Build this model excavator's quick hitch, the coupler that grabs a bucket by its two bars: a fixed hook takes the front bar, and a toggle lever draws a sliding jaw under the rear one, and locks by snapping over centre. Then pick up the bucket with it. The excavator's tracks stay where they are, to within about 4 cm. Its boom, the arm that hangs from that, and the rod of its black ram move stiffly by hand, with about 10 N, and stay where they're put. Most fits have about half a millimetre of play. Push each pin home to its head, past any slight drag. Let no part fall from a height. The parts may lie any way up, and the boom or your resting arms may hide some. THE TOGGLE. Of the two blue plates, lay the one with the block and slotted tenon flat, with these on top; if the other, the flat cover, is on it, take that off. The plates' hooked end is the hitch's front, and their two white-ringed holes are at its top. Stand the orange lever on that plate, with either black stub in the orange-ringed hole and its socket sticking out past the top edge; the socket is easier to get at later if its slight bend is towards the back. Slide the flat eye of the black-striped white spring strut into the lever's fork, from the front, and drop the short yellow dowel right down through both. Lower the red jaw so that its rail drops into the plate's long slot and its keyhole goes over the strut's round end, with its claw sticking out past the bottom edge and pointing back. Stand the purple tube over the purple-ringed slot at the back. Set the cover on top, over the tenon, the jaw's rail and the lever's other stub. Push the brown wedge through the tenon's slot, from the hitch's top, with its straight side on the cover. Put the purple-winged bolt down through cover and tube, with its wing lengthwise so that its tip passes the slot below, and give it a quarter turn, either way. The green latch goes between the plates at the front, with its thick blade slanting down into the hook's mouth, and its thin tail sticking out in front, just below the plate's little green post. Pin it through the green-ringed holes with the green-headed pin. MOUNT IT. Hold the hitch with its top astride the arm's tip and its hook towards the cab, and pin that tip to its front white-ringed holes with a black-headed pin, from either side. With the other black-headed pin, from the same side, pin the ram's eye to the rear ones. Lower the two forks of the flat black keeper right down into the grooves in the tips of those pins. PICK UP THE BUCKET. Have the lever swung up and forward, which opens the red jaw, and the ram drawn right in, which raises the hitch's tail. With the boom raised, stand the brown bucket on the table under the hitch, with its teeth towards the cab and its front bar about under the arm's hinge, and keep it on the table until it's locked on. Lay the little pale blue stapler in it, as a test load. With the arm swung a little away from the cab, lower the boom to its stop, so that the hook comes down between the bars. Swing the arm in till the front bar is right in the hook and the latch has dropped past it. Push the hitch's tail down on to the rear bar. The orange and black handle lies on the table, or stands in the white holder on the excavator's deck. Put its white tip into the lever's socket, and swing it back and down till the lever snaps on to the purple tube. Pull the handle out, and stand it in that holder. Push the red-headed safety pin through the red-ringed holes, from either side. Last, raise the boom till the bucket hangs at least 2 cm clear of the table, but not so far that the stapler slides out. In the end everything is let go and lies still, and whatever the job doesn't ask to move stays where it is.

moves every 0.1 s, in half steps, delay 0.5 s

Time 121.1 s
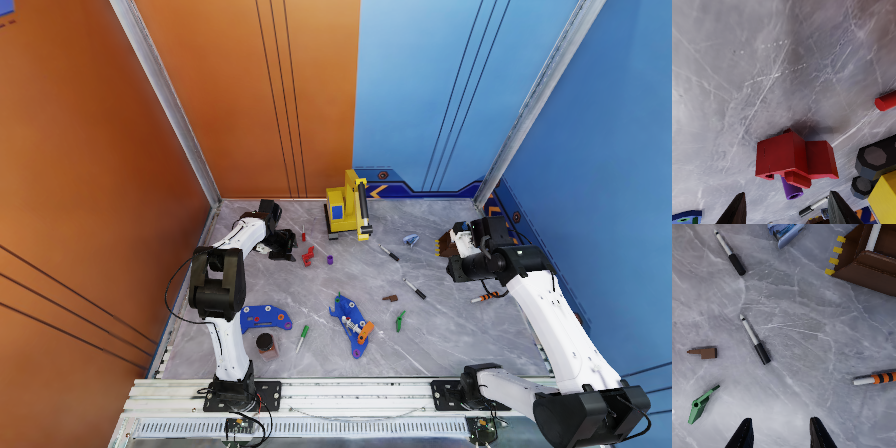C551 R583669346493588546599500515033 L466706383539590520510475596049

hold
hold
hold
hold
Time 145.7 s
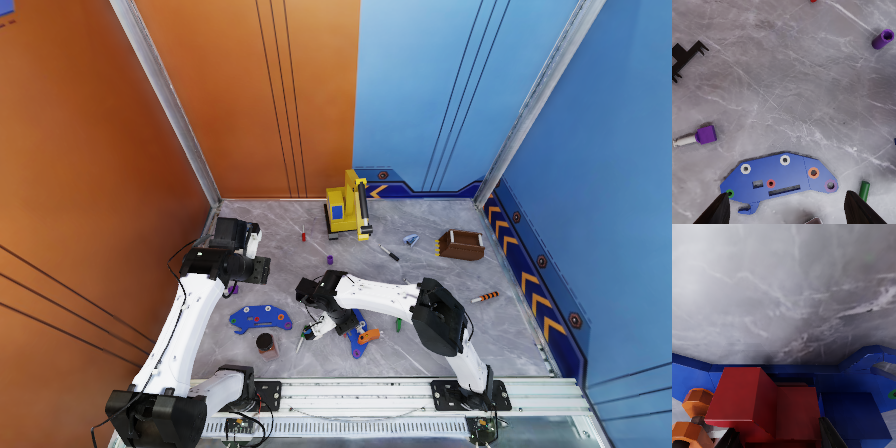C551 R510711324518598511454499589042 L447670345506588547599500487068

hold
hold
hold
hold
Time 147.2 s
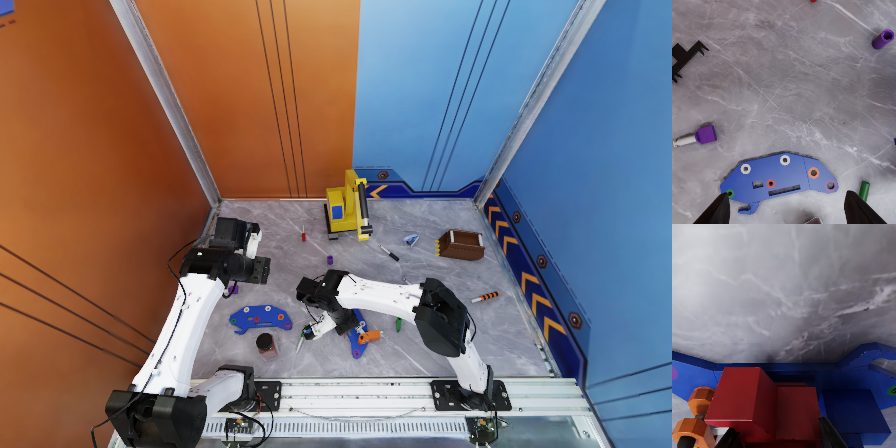C551 R510711324517598510454499589042 L447670345506588547599500487068

R503518499498500495490
R503518499498500495490
R503518499498500495490
R503518499498500495490
R503516499
R503512499
R503510499
R503510499
R502508501
hold
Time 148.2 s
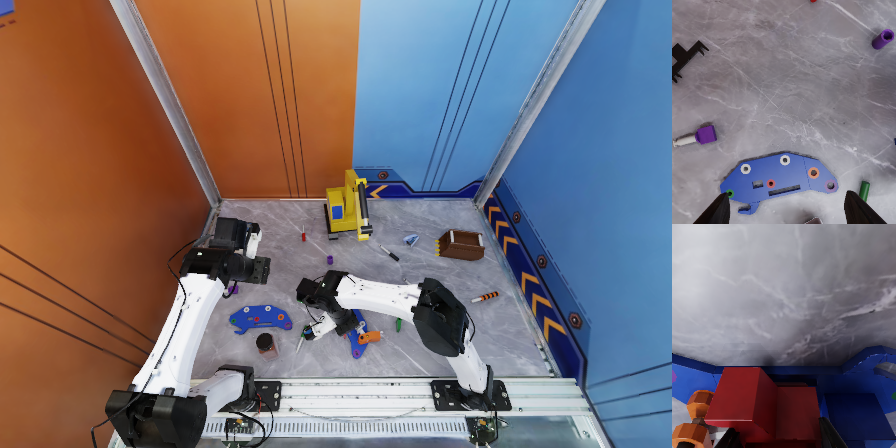C551 R510712323518598510454499589042 L447670345506588547599500487068

hold
hold
hold
hold
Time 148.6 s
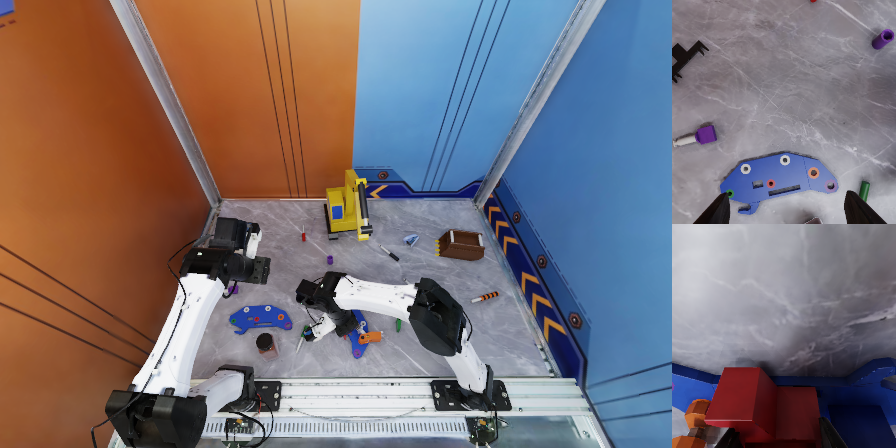C551 R510713323519598509454501589042 L447670345506588547599500487068

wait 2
R497500501501500503490
R497504501502500505490
R497504501
R497504501
R497504501
R497504501
R497504501
R497504501
R497504501
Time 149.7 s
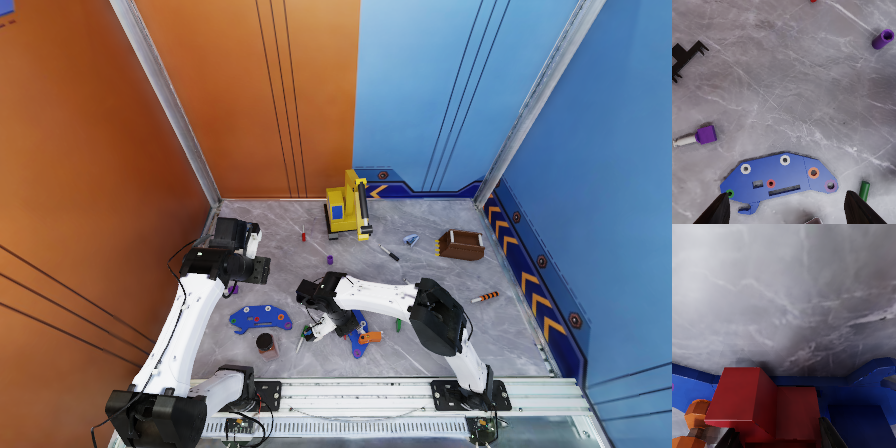C551 R510713323519598509454501589042 L447670345506588547599500487068

R497504501
R497502501
R497504501
R497504501
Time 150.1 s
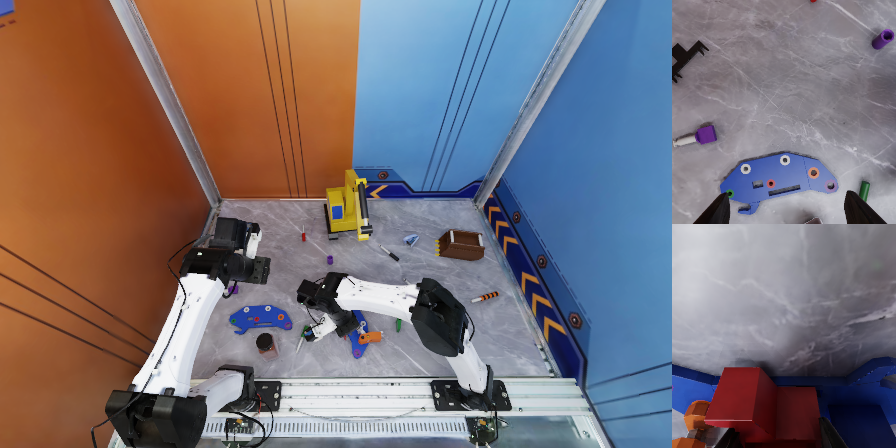C551 R510713323518598509454500589042 L447670345506588547599500487068

R497504501
R497504501
R497502501499500502527
R497502501500500500527
R497502501500500500524
R497496501
R497496501
R498496499
R498496499
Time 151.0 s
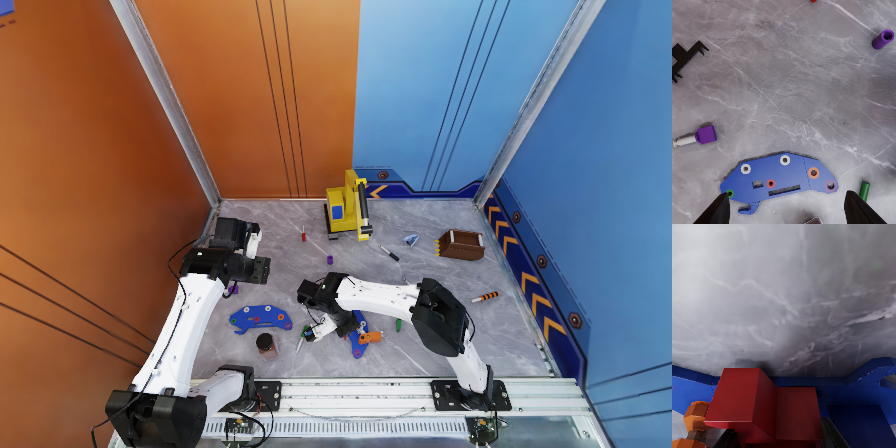C551 R510714323517598510454499589055 L447670345506588547599500487068

R507484495497500496500 L503500512503500499500
R514472489497500492500 L508500524506500501500
R508444493499508497500 L520504547509502500495
R499418497503516504500 L529512565509504500495
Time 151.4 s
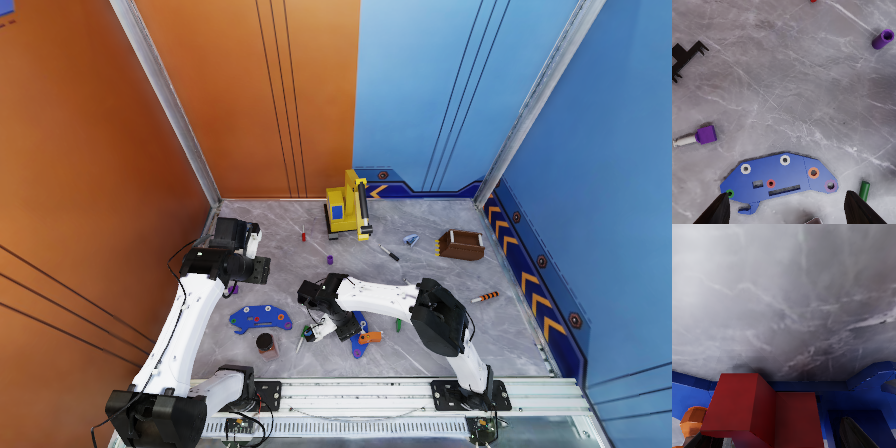C551 R510715323517598510454499589068 L447670345506588547599500487068

R526394510508536515500 L550528586510508498494
R561380521511554523500 L564534597511510496500
R599372525511570528500 L579544603512512497495
R613370528514578531500 L587552602511510496500
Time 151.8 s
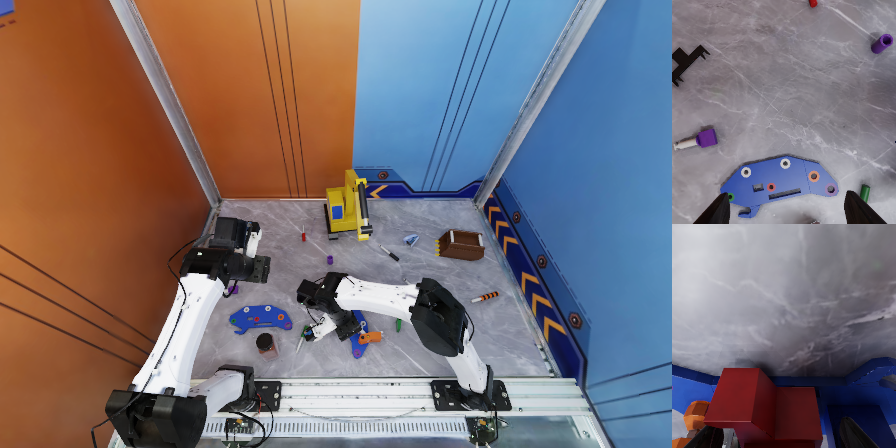C551 R510713323518598509455500589068 L447670346506587548599500487067

R615386524513580533500 L595558594513510495495
R613404519511582532500 L599560590513510495500
R612418521511584536500 L603564581514510494495
R610424526514586540500 L607568573514512494500
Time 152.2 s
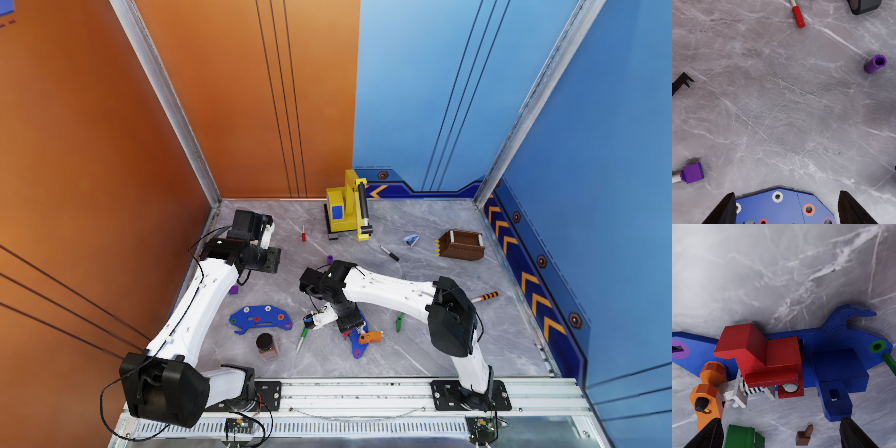C551 R513700326513599511470493595068 L455675358509586550598501482060

R608434530515586543500 L607574560512512494495
R602440531519584544500 L604576546509512495500
R601456535519584544500 L590570530506510496500
R594466541520584545500 L575564520504508495500
